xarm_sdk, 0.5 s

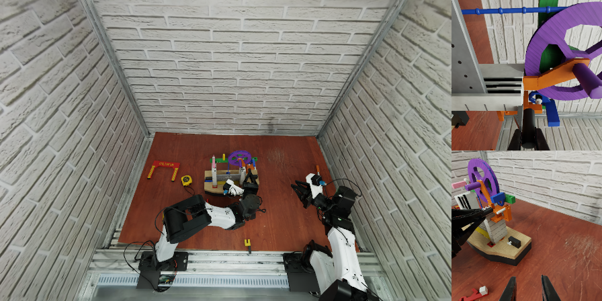R 265 -257 209, 75 63 -22, 64 -77 0, 24. L 321 -62 186, 99 -10 -2, 2 -2 100, 13. Camera -107 56 915, 62 -1 -79, 1 -100 2
right.set_servo_cartesian([265.3, -257.1, 208.7, -178.8, -77.4, 38.7])
right.set_gripper_position(225)
left.set_servo_cartesian([321.4, -62.2, 186.2, 91.1, -1.0, 84.2])
left.set_gripper_position(116)

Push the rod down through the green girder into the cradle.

right.set_servo_cartesian([265.4, -257.1, 208.9, -178.5, -77.4, 38.4])
right.set_gripper_position(216)
left.set_servo_cartesian([321.9, -68.4, 185.1, 90.6, -0.5, 82.8])
left.set_gripper_position(0)
